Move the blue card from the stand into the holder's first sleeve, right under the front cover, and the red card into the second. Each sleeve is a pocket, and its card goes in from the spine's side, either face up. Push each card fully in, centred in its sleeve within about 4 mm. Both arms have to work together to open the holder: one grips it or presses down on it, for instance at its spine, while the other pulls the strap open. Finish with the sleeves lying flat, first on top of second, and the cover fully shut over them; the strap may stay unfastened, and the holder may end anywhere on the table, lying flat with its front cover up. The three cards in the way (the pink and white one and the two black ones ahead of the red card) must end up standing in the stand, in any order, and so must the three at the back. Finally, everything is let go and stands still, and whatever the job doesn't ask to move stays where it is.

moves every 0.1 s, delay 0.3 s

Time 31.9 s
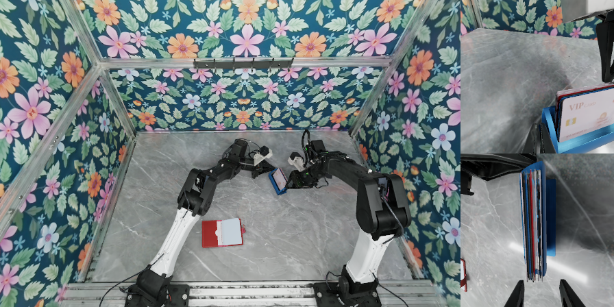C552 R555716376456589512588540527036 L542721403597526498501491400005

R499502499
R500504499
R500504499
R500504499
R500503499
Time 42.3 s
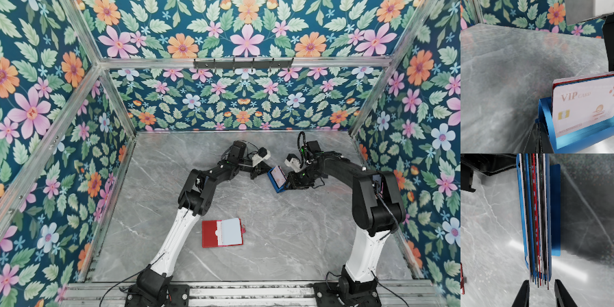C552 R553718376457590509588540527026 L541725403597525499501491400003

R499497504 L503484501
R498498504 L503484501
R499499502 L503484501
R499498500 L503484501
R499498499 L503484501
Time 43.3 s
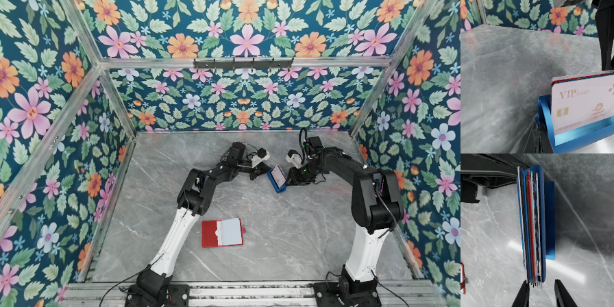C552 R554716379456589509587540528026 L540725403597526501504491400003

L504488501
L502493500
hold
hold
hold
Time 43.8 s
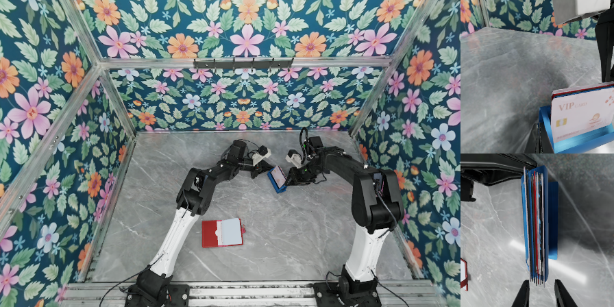C552 R554716379454589508586542529026 L541721404597526503505491401003

R500500500500501499488
R500500500501501499488
R500500500500501499493
hold
hold
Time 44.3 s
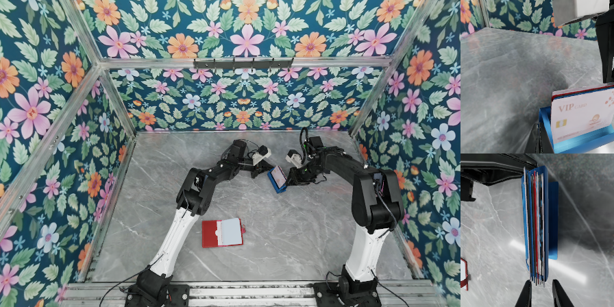C552 R554716379454589508586542529015 L541721404597526503505491401003

hold
hold
hold
hold
hold
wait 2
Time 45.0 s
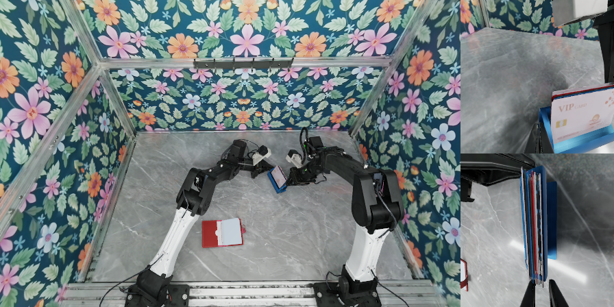C552 R554716379455589508587541528015 L541721404597526503505491401003

hold
R500500499501499500510
R500500500501499500510
R500500499500500500506
hold
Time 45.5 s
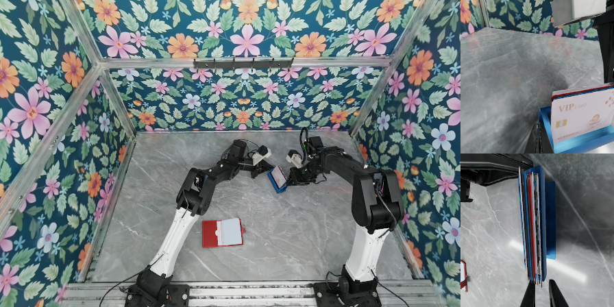C552 R554716379455589509587541528019 L541721404597526503505491401003

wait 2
R500499500500500500493
R500499500501500501493
R500499500501500501495
hold
R499497502
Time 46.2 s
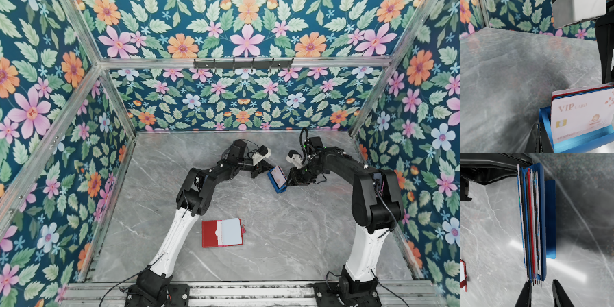C552 R554716379455589508587541528018 L541721404597526503505491401003

R499496503
R499496502
R499496502
R499497501
R499498501
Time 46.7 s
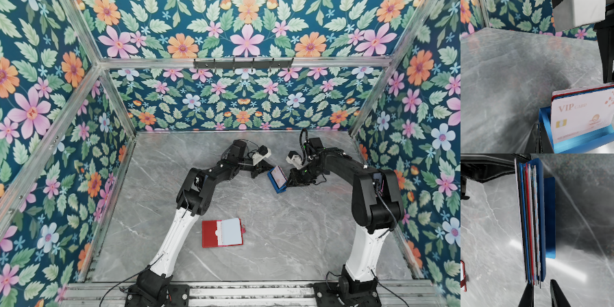C552 R554717378455589508587541528018 L541721404597526503505491401003

hold
hold
hold
R499499500500499500509
R500500500500499500509
R500500500500499500505
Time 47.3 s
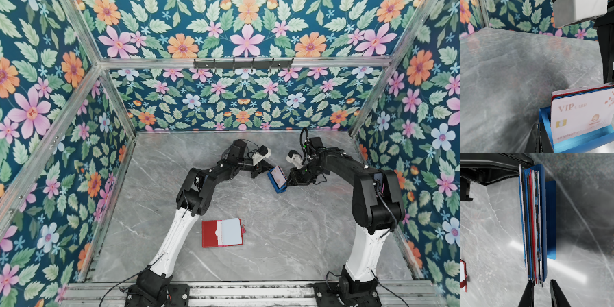C552 R554716378455589509587541528018 L541721404597526503505491401003

hold
hold
hold
R500500500499500499492
R500500500499500500492
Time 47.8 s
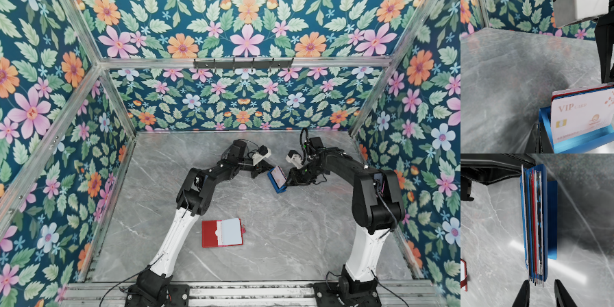C552 R554716378455589509586541529026 L541721404597526503505491401003

R500500501500500500495
hold
hold
hold
hold
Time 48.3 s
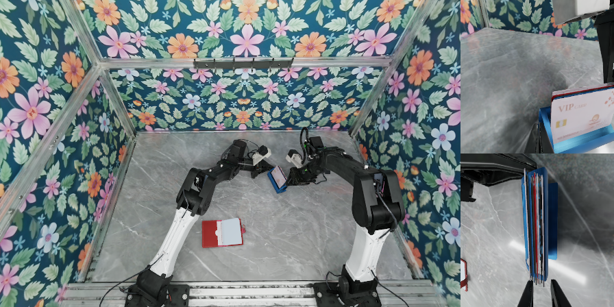C552 R554716379455589509586541529019 L541721404597526503505491401003

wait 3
R500501499499501499508
R500501499499500500508
R501501499499501500505
R501501500
hold
hold
R500501500500500500490
R500501500500500500490
R500501500500500500494
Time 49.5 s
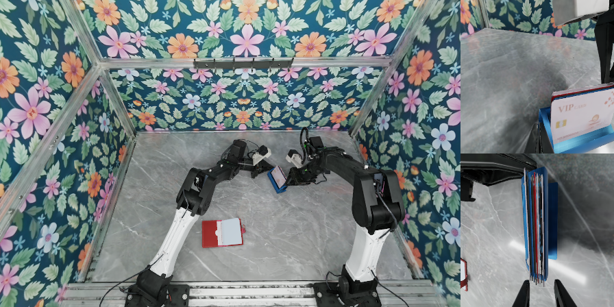C552 R554716379455589509586541529025 L541721404597526503505491401003

hold
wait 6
L500500500500500500507
L500500500501500500507
L500501500500500500510
L500501500500500500507
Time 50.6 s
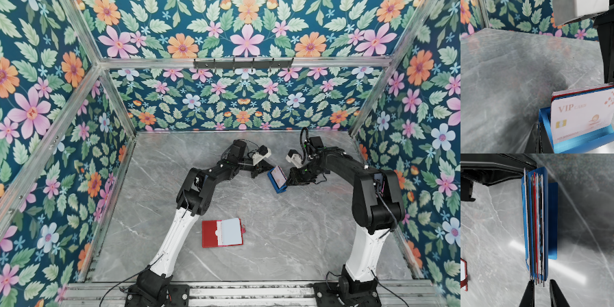C552 R554716379455589509586541529017 L541721404597526503505491401006

hold
hold
hold
hold
R502501495 L500501501500499500491
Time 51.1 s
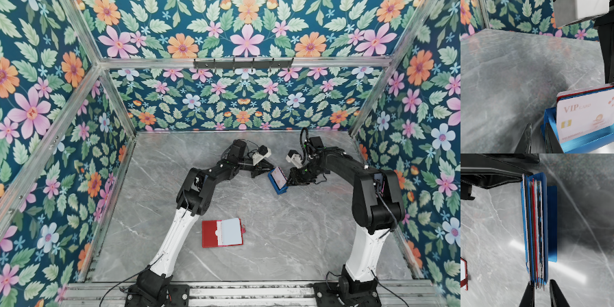C552 R554716378455589509586541529017 L541721404597526503505491400016

R504501489500499499500 L500501502500498500491
R505500486500498499500 L503497504495495502495
R506494487 L507493505490493504500
R504489493503498500504 L511489506484490506500
R502487497504498500500 L514484506481489508500
R495492497504498500500 L512487503483490507500
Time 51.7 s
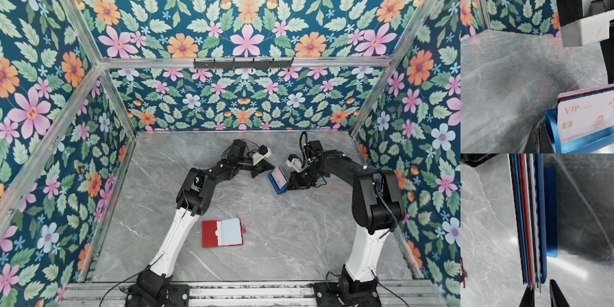C552 R554719374455589504586542528017 L541721404596526504507490401003

R490496494504498500500 L508491500486492506500
R489497493504499500500 L503497499489494505500
R487495496504499500500 L501499498492495504500
R488494499505500500500 L501497497495496502500
R490494501505500500500 L502496496497497502500
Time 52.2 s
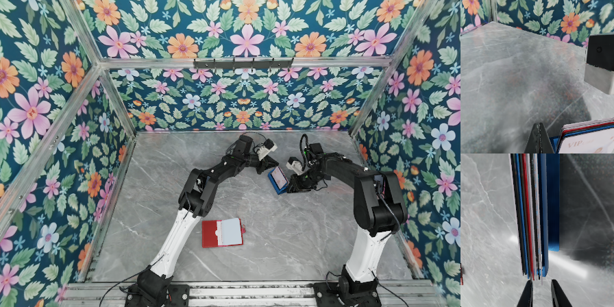C552 R553721371455589504586542529019 L546717405594532507515477404003

R492494500504500500500 L502496494498497501500
R493494503504500500500 L502497494498498501500
R494495505504501500500 L501498494498498501500
R494497505503501499500 L502498496
R496497504 L501497497
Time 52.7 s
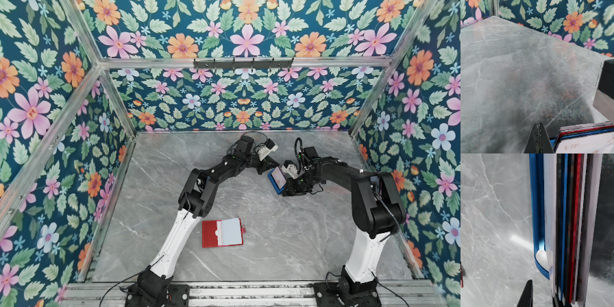C552 R550722370454589505586542530020 L546717404594534508517474405003

R498497503 L501497498
R499497503 L501497498
R500497502 L500497498
R500497502 L500497498
R500497502 L501497499
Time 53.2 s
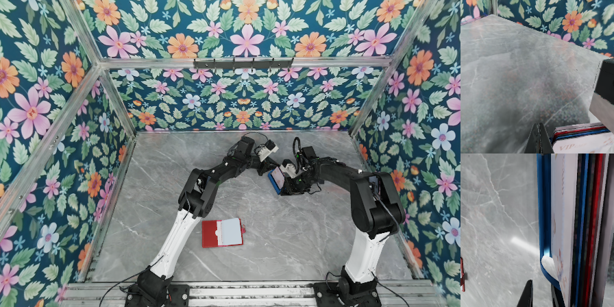C552 R548722371454589506586542529020 L547717403594534508517474405003

R500497502 L501498500
R500497502
R500497502
R499496502
R499497502
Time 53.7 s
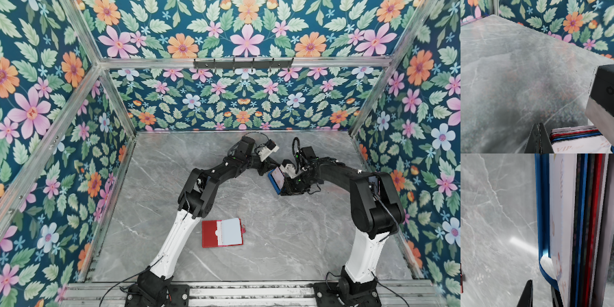C552 R548722371456589506586541530020 L547716403594534509519473406003

R499497502
R499497502
R499497502
R499497502
R500497501
R500498501
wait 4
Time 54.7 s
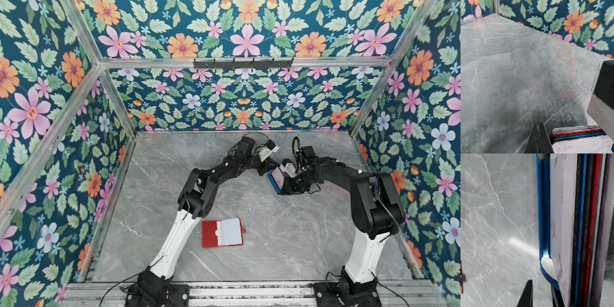C552 R548721371455589507586541530020 L547716403593534509519473406003

R499500503
R498500506
R498500505
R498504504
R498507503
R498508502
R498511502497499500500
R498514502496499499500
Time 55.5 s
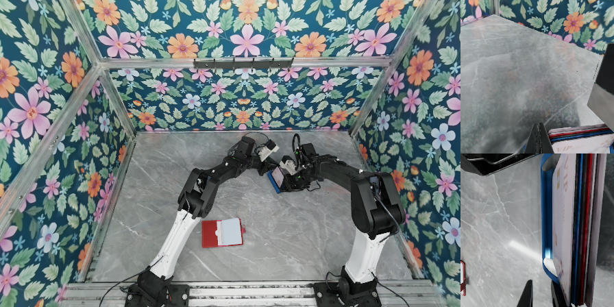C552 R547719374455589510586540531020 L547716403594534509519473406003

R498515502496500499500
R498513502496500500500
R498513501
R498513500 L501501498
R498513500 L501501498
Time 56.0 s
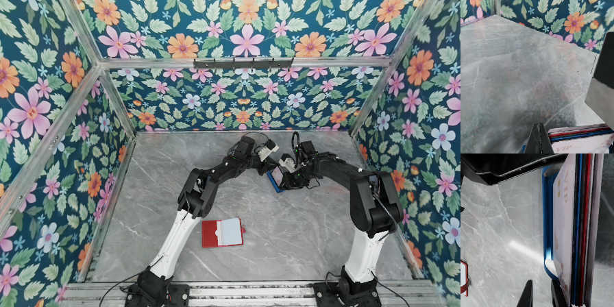C552 R547718376455589510586540531020 L547716403593534510520473406003

R499513500
R499511501
R501510501 L501501498
R502509501 L501501498
R502508502 L501501497
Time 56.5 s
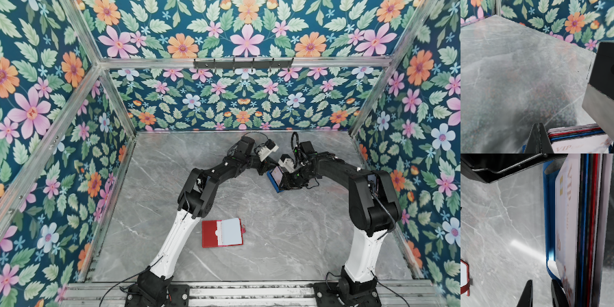C552 R546719375454588508585542530020 L547716404593534510520474406003

R503508502 L501501498
R503507502 L501500498
R503506502 L501500498
R503506502 L501500498
R503506502 L501500498
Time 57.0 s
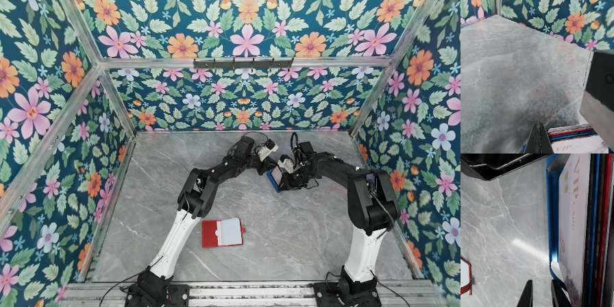C552 R545719375452588506585544530020 L546716404593534510520474406002

R503506502 L501500498
R503506502 L501500498
R503506502 L501500498
R503506502 L501501498
R503506502 L501501498
R503506502 L501500498
R503506502 L501500498
R503506502 L501500498
R503506502 L501500498
R503506502 L501500498
R503506502
R502502499
R501499497500500500500
R501499497
R501499497
R503499492 L499499503
R506499487 L497498507
R507500483 L495499513500499500500
R509499480 L493500519501497499500
R508493486 L490506525503494500500
R506486492 L486514528502492501500
R511482501502498500500 L483521525504493501500
R517482505502497500500 L482526522506495501500
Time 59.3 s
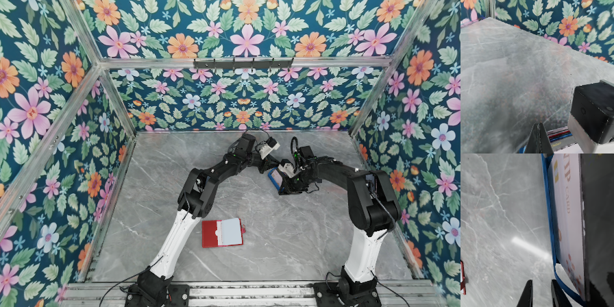C552 R547723371454589505586543529020 L548711403594533506516472405002

R516482506502497500500 L483526520506495501500
R515485504501497500500 L480530519510497499500
R513490499498496499500 L477532519513498498500
R512492498497496499500 L476532519514498497500
R512494498497497499500 L477529520514498498500
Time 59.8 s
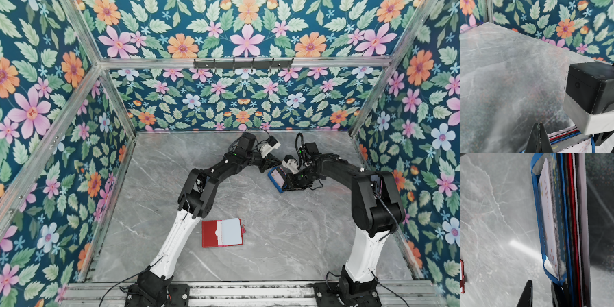C552 R551719376454588509585541532020 L548711402595532504513474404002

R510495497497498500508 L479531517512497499500
R508496497497498500508 L480533515511497500500
R507496498497498500500 L481534514510496500500
R505496499 L482534512506495501500
R504495500 L484535511503494503500
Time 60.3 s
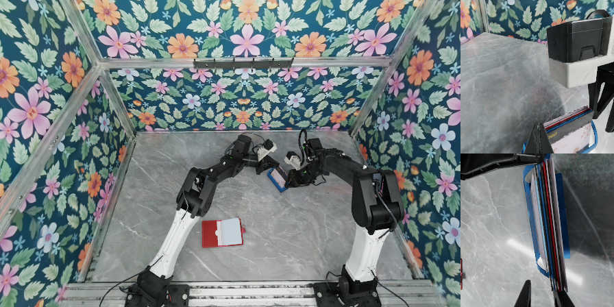C552 R554717378455589508585540534027 L545712402597525502506486401002

R503494499 L485535511500493504500
R503494499 L484535512498493505500
R502494498 L484532515498492505500
R502494498 L486526516500493504500
R502495497 L486524516501493503500
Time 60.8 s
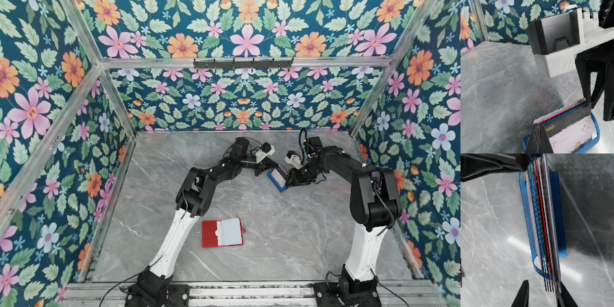C552 R554717379456589506585540533027 L544714401597523502504492400002

R502495497 L487524516501493503500
R501495497 L489523514500493503500
R500495497 L490520513500494502500
R499495497 L492511511501495501500
R499496497 L496501508503497500500
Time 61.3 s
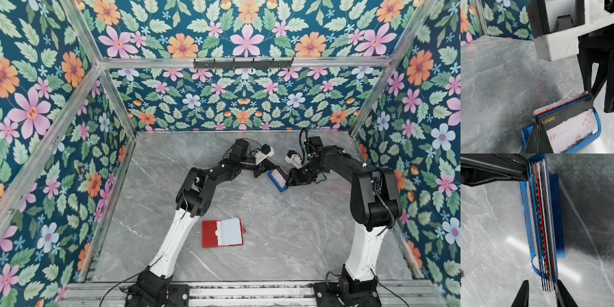C552 R555717379456589506585540534027 L543718401597525503506491401002

R499497497 L499497504
R499497498 L501497501
R499497499 L501497500
R500498500 L501497499
R500498500 L501497499
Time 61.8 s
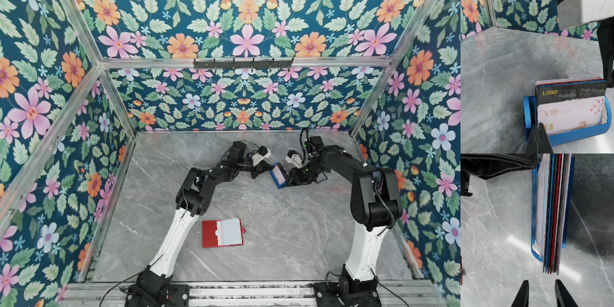C552 R555717379455589505585541534027 L541722404596526508511492401002

R500498500 L501497499
R500498500 L501497499
L501497499
L501497499
L501497499
L501497499
L501497499
L501497499
L501497500
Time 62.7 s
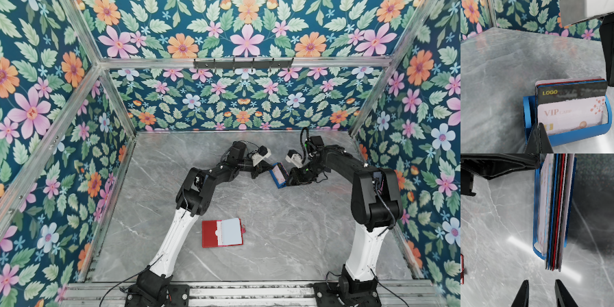C552 R555716379454589506584541534027 L541722404596526508511492401002

L501497500
L495496499
L490495499
L490494499499497506512
L490493501498494512512
L493491504498489520507
L496488506499486525500
L497487507500485527500
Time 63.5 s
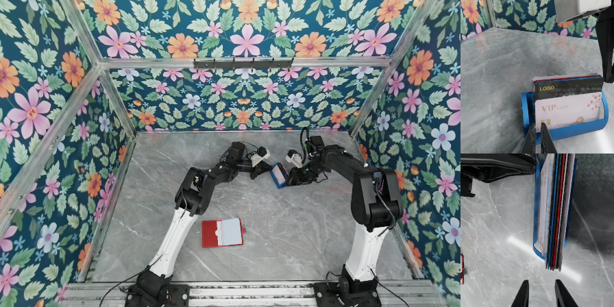C552 R555716379454589506584541534027 L539722404595529509512492401013

L501487505500485528500
L501490503500489521500
L497493502499492514500
L495495503499495509500
L498494504500497505500
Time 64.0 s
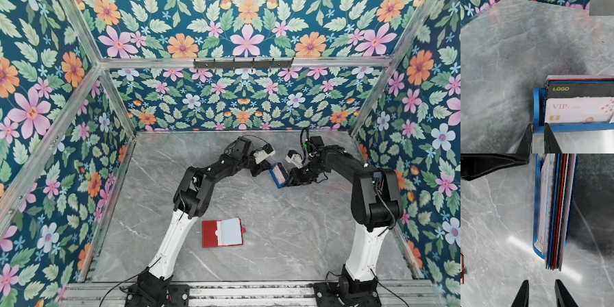C552 R555716378454589505584541534027 L539721406581554522528497404014

L503490506501498502500
L505494506
L503497505
L502502503
L501506501
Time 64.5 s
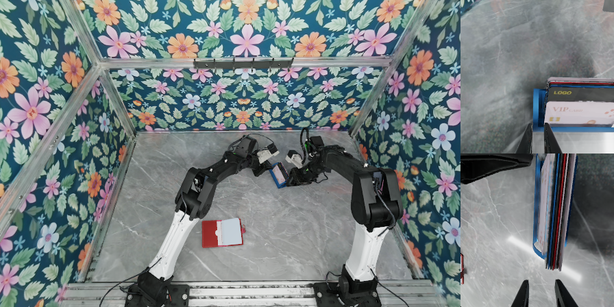C552 R555716378454589505584541534027 L539720406577559524531499405014

L500508500498499502500
L501508500
L501508500
L501507500
L501505499
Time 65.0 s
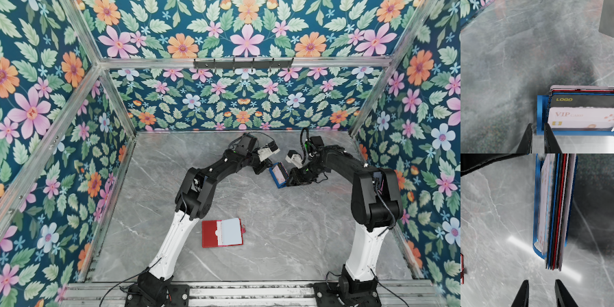C552 R555716378454589505584541534027 L539719407577559525531500405014

L501501499
L501499499
L501498500
hold
hold
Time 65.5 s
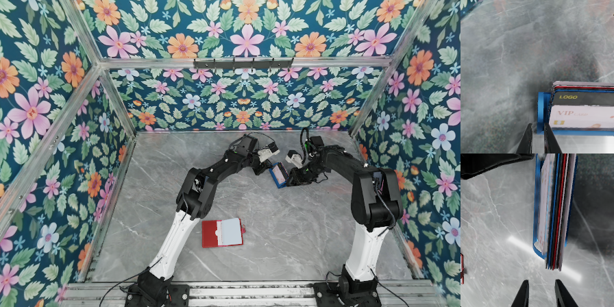C552 R555716378454589505584541534027 L539721407576561524532499405014

L503500501
L505502501
L505502501
L506505500
L506507500
L504506501
L502505500
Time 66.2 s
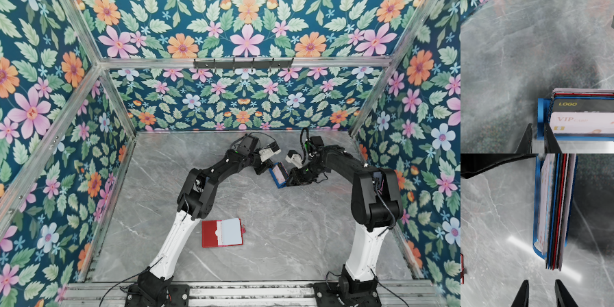C552 R555716378454589505584541534027 L541720407576560525531500405014

L500503500
hold
L500501500499500500495
L499502500499500500495
L499502500499500500495
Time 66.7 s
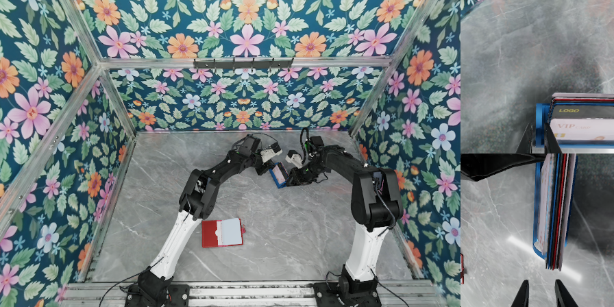C552 R555716378454589505584541534027 L542722408576560525531500405014

L499502499
L499502500
L499502500
L499502500
L499502499
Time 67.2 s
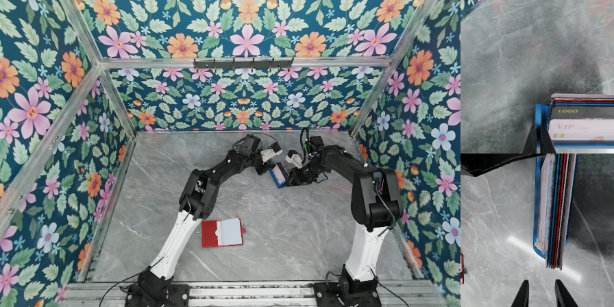C552 R555716378454589505584541534027 L543721408576560524531499405006

L499502499
L499502499
L499502499
hold
L500502499
L500502499
L500502499
hold
hold
L500502499
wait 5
L500500500
L500499500
L498499498
L497499495500502501500
L496499493
L495500491500503501500
L494500489500503501500
L492500488499503502500
L493499489499503503500
L493499491499502503500
L494499492499501504500
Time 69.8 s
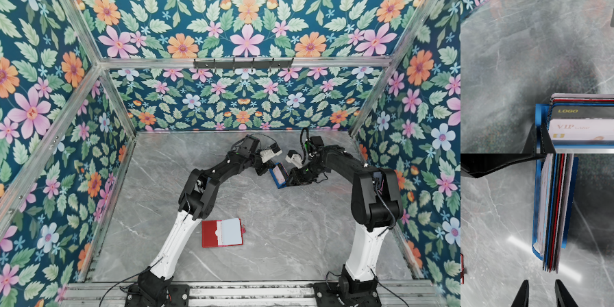C552 R555716378454589505584541534027 L543721406579557523529500404006

L494500493499501504500
L494500493499501504500
L494499494499500504500
L494499494499500503500
L496499497
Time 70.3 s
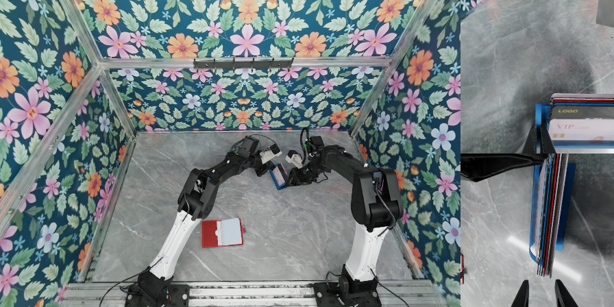C552 R555716378454589505584541534027 L542721406579557522527500404006

L497499500
L499499502
L499499502
L500499502
L500499502
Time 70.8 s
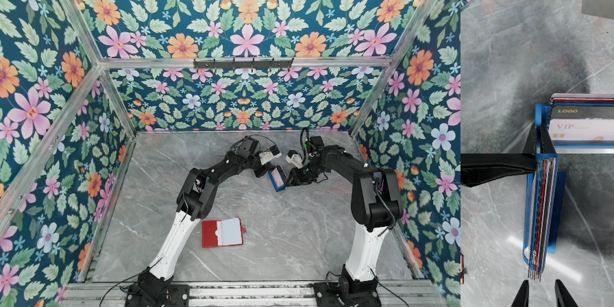C552 R555716378454589505584541534027 L541721404578559520526499403006

L500499502
L500499502
L500499501
hold
L500499502
L500499502
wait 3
L500498501
L500497501
L500497501
L500497501
L500497501500500500508
L501496501500500500508
L501496501501500500506
L505490502502502497500
L505491502502502497500
L504491503502502497500
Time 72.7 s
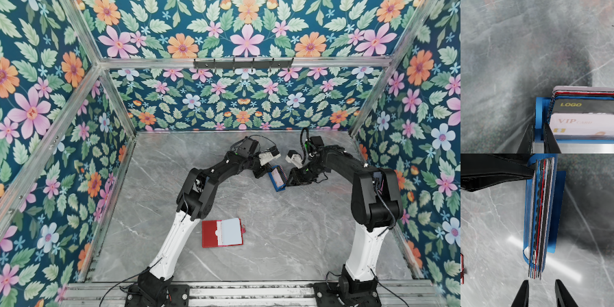C552 R555716378454589505584541534027 L540723403575563520528498404013

L501489501502501497500
L496489498502501497500
R500500500500502500500 L494490497501504494494
R499500499500504500500 L492487498501506490494
R499500499500506500500 L493486505502511482500
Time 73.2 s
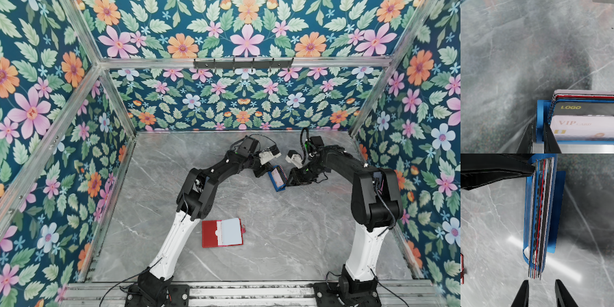C552 R555716378454589505584541534027 L540723403575563520528498404011

R499498500501507500500 L494487508502515476500
R498495503503508500500 L497488509503518471500
R497494503503508500500 L500497507502521470500
R496495504503507500500 L507501502501519474500
R496496504502505500500 L513498498501517479500
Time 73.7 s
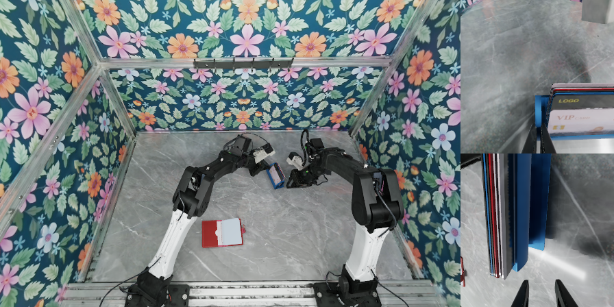C552 R555718377455589506587542527027 L536719406586549514520493402006

R497497505502503500500 L518492495502513485500
R497497505 L520493495501509490500
R497497504 L519496492501506493500
R497497504 L518499490500505495500
R497496504 L513502488500504497500
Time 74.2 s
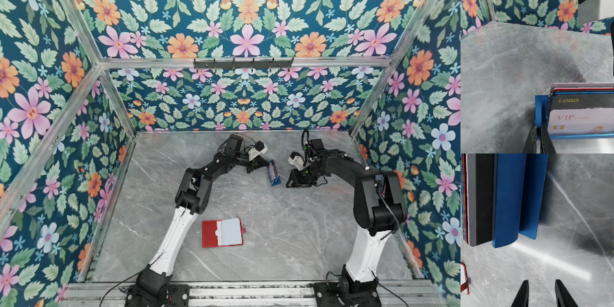C552 R555717377456589510588541522027 L537721410596530502505492400006

R497497503 L509504489499504497500
R498497503 L505505492499503498500
R498497503 L503505493499503498500
R499497503 L503506493499503498500
R500497502 L503506493499503498500
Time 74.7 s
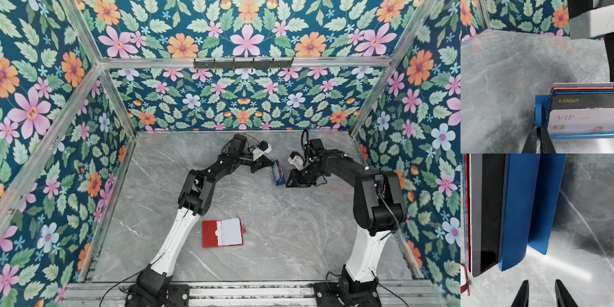C552 R555717378456589510589541522027 L541719408596527501503493400006

R500497502 L503506493499503498500
R500497502 L502506493499503498500
R500497502 L502506494
R500498502 L502506496
R500498501 L501504498
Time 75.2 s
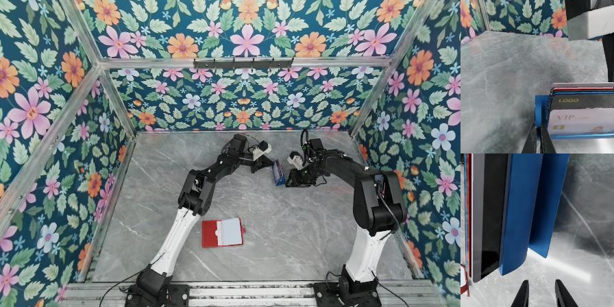C552 R554717378456589510589541522027 L542719408597526499501493400006

L500502500
hold
hold
hold
hold
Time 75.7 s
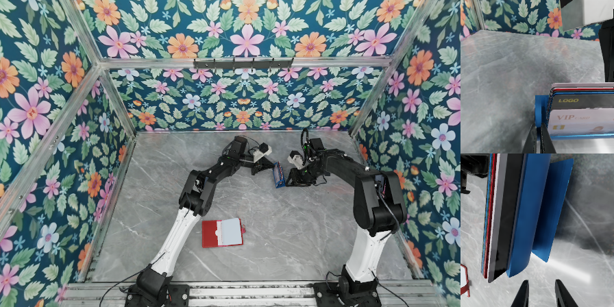C552 R554716378456589511588541523027 L542721406597525497499492400006

R501500498
R501500495
R502500493 L499499500500499501500
R503502490 L499499500500498502500
R503505490 L498500499500497505500
R503508491 L498498499501496508500
R502508493 L498495499501494511500
R502508493 L497496499500492515500
R502508493 L496496498500491517500
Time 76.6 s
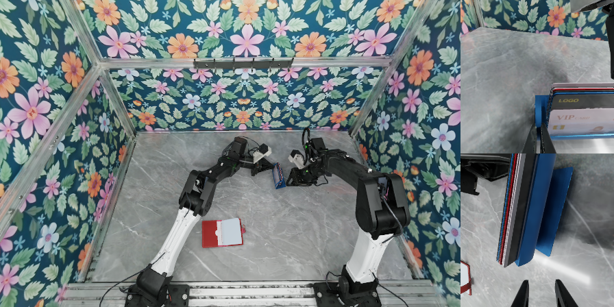C552 R554714377456589513588541523027 L542722406596527498500491400006

R502507495 L495497498501490518500
R501504498 L493497498501490519500
L492498498501490520500
L492498498501490519500
L491498498501490519500
